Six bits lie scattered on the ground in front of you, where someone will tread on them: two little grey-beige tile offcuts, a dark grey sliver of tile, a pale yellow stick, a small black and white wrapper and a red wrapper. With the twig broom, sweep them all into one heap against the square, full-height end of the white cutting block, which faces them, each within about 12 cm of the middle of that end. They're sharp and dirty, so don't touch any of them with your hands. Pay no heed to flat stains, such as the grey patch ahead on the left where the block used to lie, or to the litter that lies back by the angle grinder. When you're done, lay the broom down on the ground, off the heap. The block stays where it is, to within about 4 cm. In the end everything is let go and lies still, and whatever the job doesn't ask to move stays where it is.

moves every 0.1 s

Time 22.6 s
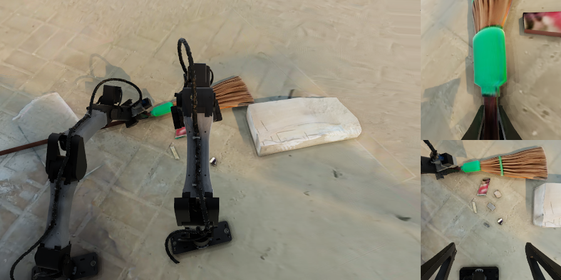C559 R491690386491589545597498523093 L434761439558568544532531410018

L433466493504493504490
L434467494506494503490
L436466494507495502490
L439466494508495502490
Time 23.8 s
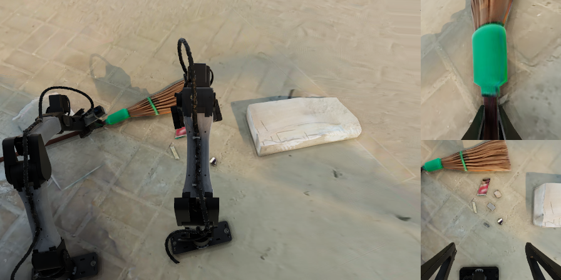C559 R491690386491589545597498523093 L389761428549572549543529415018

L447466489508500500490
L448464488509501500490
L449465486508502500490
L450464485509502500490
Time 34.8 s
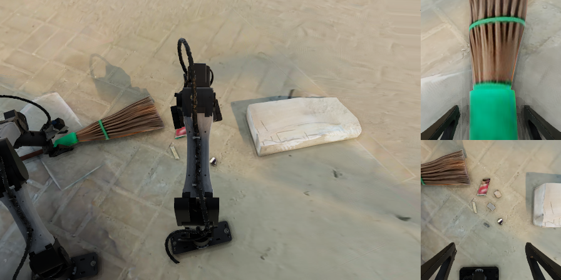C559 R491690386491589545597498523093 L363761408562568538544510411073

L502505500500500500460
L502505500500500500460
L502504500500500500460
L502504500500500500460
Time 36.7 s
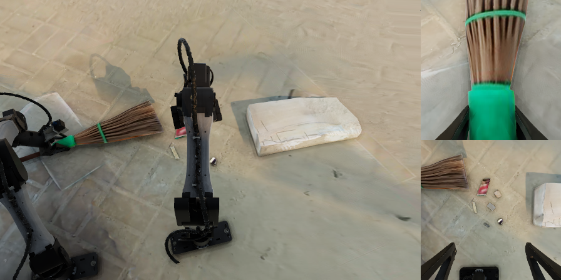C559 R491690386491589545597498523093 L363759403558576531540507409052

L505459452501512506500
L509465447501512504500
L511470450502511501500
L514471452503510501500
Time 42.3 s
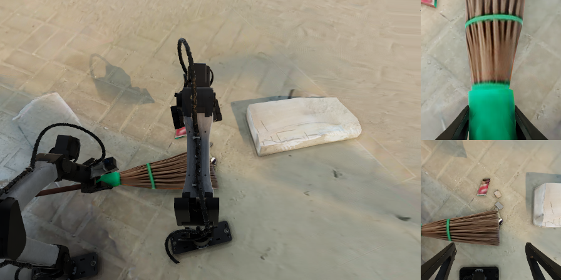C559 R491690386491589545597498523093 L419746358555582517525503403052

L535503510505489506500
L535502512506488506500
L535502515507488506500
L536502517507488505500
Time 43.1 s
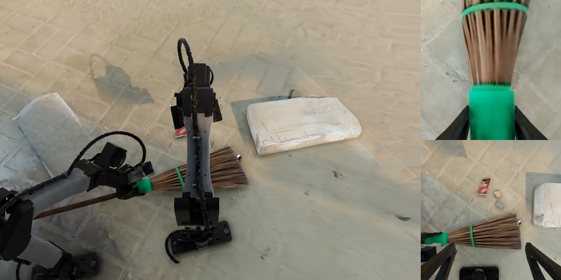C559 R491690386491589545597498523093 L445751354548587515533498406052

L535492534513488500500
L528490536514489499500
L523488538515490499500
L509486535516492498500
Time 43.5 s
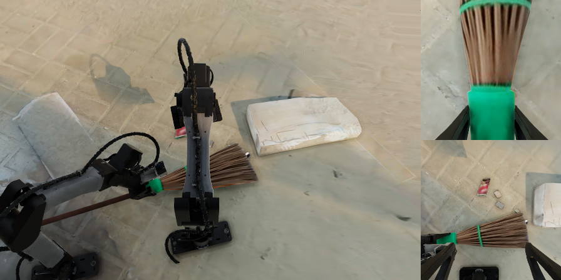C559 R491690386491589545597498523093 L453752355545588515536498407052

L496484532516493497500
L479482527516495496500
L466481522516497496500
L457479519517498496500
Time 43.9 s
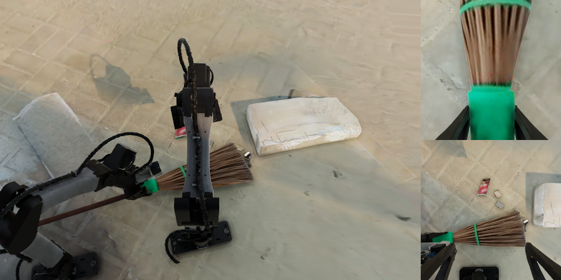C559 R491690386491589545597498523093 L446752355546587516537497407052

L457478518517501497500
L458480515516503497500
L459483513515505498500
L458486509514506498500
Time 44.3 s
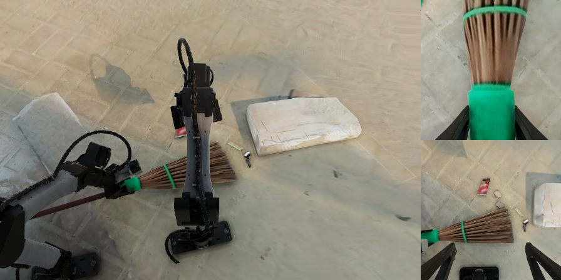C559 R491690386491589545597498523093 L432749355549585519537499407052

L457489508513507499500
L457491506512507499500
L457492507512508499500
L456494505511509500500
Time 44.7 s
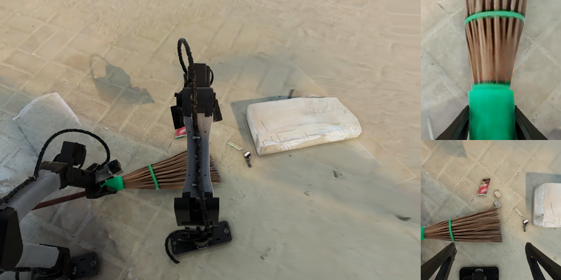C559 R491690386491589545597498523093 L418748355553583520534500406052

L457494505511509500500
L457494508510510500500
L457494512510510501500
L457495514510511501500
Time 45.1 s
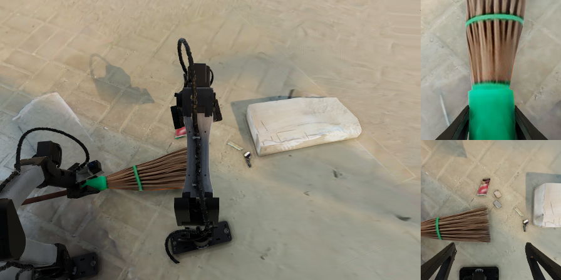C559 R491690386491589545597498523093 L404747355555581519531502405052

L457496516509510501500
L457496518508510501500
L458497519507510501500
L460497523507510501500
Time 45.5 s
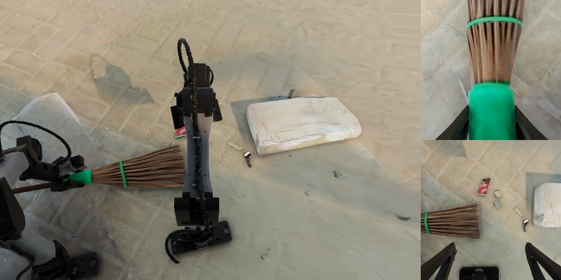C559 R491690386491589545597498523093 L390747361558580519525504403052

L463498526506509502500
L465499527505508502500
L469501530504507501500
L470503532503505501500
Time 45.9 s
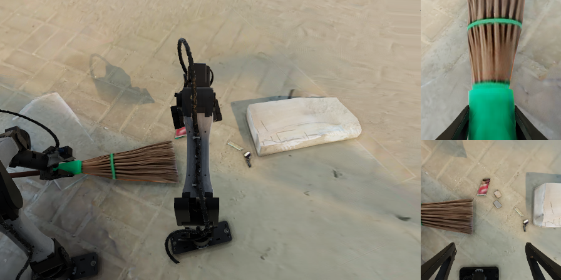C559 R491690386491589545597498523093 L380747371560578517518507402052

L472504534502504501500
L476504536502503501500
L478504539
L480504540502501501500
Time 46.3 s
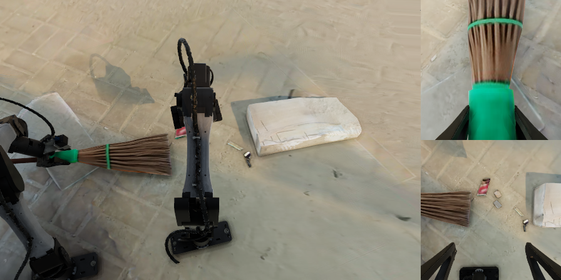C559 R491690386491589545597498523093 L374748384561577516515508401052

L483505541
L488504539501500500500
L492503534
L494502528
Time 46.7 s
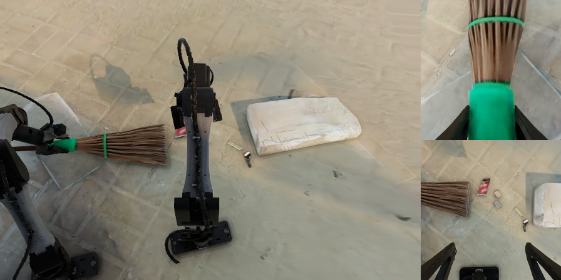C559 R491690386491589545597498523093 L369750396562577516513510401052

L497501517
L498500514
L499500513
L499500516499498499500
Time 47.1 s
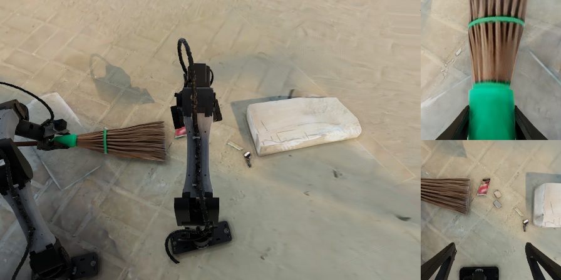C559 R491690386491589545597498523093 L368750401562577516513510401052

L499501515
L499501513
L499501511
L499500511
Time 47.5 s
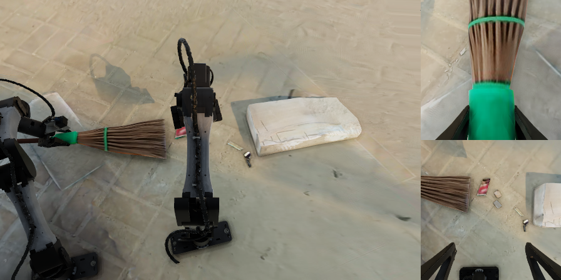C559 R491690386491589545597498523093 L368751404562577515512509401052

L499500513
L500500510
L500500507
L500500504
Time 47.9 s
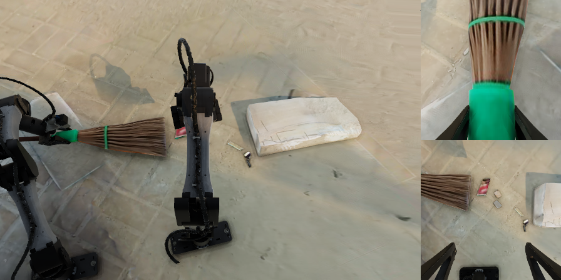C559 R491690386491589545597498523093 L368751406562577515512509401052

L500500504
L500499504
L500500504
L500499504
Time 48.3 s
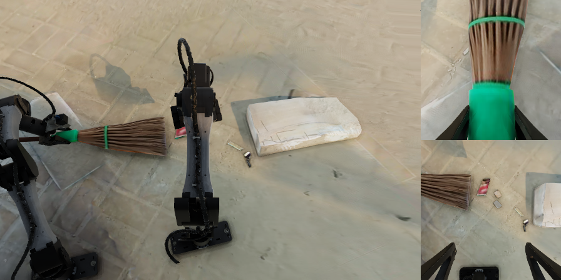C559 R491690386491589545597498523093 L368751406562577515514508401052

L499500504
L499500504
L499500504
L499500503
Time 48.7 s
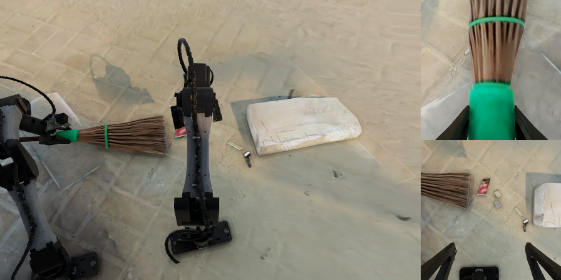C559 R491690386491589545597498523093 L368751406562577515515508401052

L499500502
hold
hold
hold
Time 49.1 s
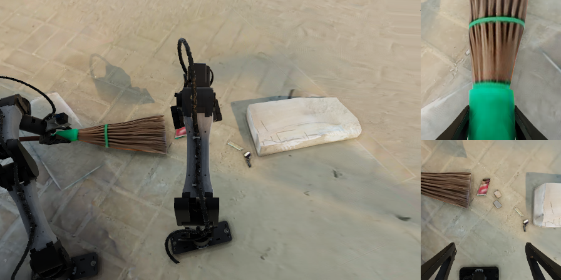C559 R491690386491589545597498523093 L368751407562577516515509402052

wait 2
L512500498500502502500
L524500496500502504500
L538499495500502505500
L548490496501503507500
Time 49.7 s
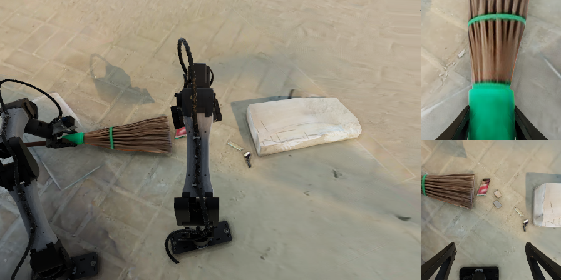C559 R491690386491589545597498523093 L375755405563576514517505401052

L549482500504504508500
L546483500504503508500
L541487499503501507500
L537491498502500506500
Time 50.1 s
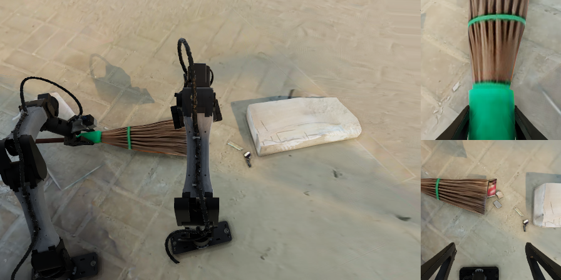C559 R491690386491589545597498523093 L391753406562577513513507401052

L538492499502500506500
L540492499502500506500
L541491499503500507500
L542490499503501507500
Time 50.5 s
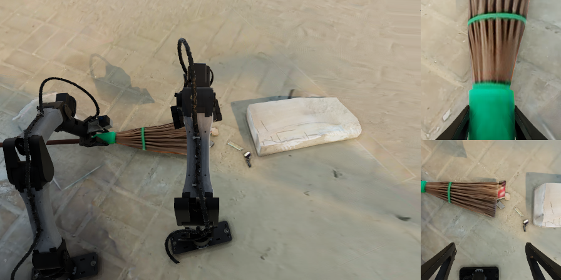C559 R491690386491589545597498523093 L405754405561578512513505401052

L541490499504500507500
L539490500504500506500
L539491499504500506500
L539490500505500506500
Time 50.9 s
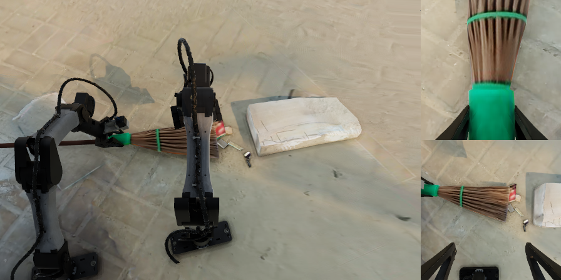C559 R491690386491589545597498523093 L420754405561579510512504401052

L540490499505500506500
L541490499505499506500
L541490499506499506500
L535489500506499505500
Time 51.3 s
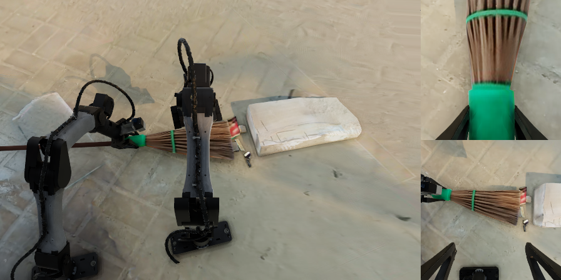C559 R491690386491589545597498523093 L434755403560580509511502401052

L529489501506499505500
L524488503507499505500
L517487504508499503500
L516486504508500501500
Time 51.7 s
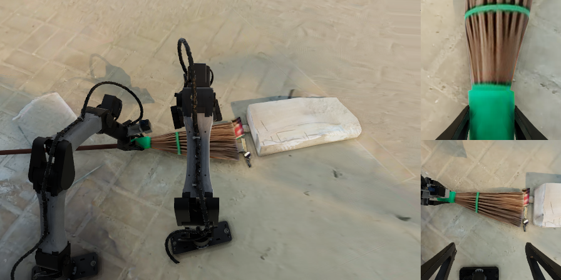C559 R491690386491589545597498523093 L437756402556582508513501401052

L501483502509500498500
L486480501510501496500
L475478500510502495500
L464475496510503496500
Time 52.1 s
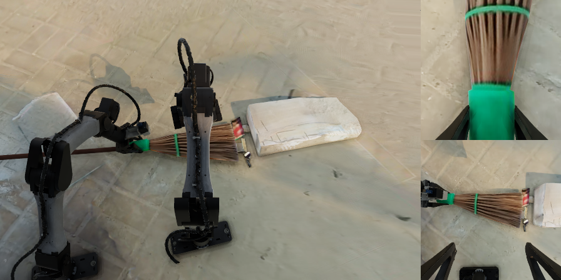C559 R491690386491589545597498523093 L435757400559580508514500401052

L455475494510502497500
L454477490509502498500
L461478484509503500500
L470481480508504501500
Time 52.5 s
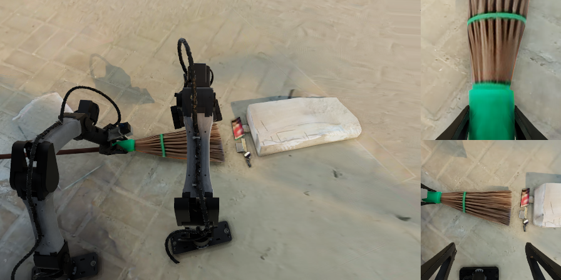C559 R491690386491589545597498523093 L422754397561578512516503401052

L478483477507504501500
L486485484507504501500
L491486485507504502500
L494487486506504502500
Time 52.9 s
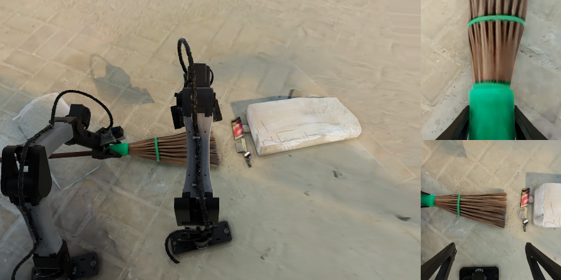C559 R491690386491589545597498523093 L418752392562577513516503401052

L495488484506504502500
L495488486506504503500
L495489486506504503500
L495490487506504503500
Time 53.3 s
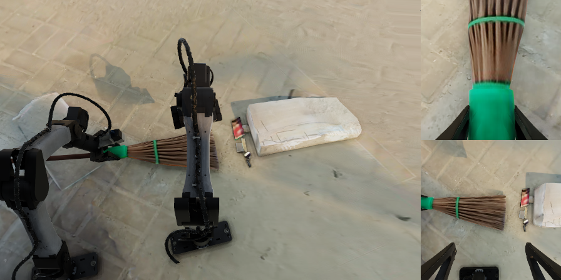C559 R491690386491589545597498523093 L418751388562577513516504401052

L494491487506504503500
L494492488506504503500
L495493491506504503500
L495493493506504503500
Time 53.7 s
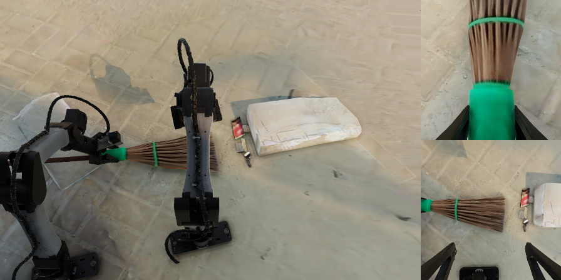C559 R491690386491589545597498523093 L417750386562577513516504401052

L496493495505504503500
L496493495505504503500
L496493495505504503500
L496493496506504503500
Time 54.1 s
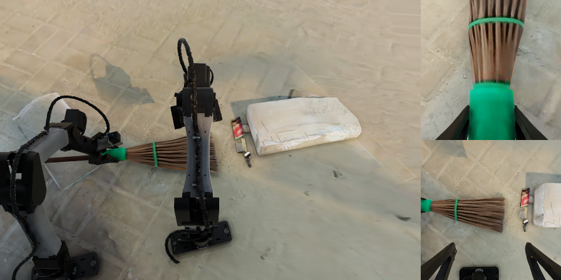C559 R491690386491589545597498523093 L417750386562577514515505401052

L496494496505504503500
L496497498503503503500
L497501499501502502500
L497503499
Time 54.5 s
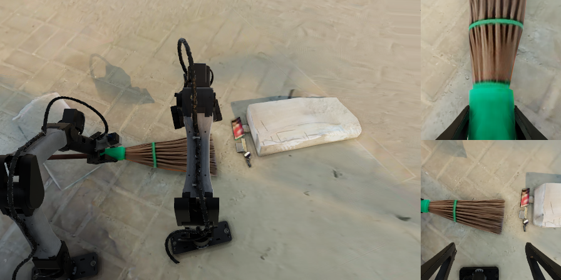C559 R491690386491589545597498523093 L417748385562577515512510401052

L497503499
L498503499
L498503499
L498503499
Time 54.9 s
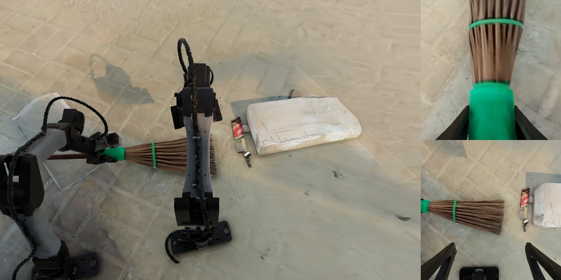C559 R491690386491589545597498523093 L416748385562577515512510401052

L499503499
L499503500
L499502500
L499502500
L499502500
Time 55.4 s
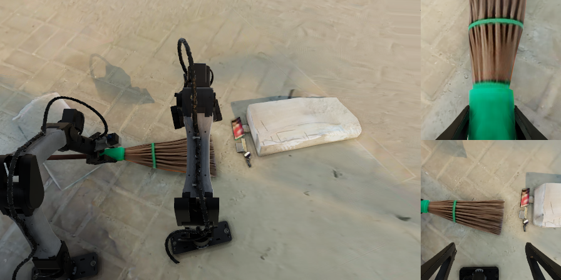C559 R491690386491589545597498523093 L416748385562577515512509401052

L499503501
L500502501
L500502501
L500502501
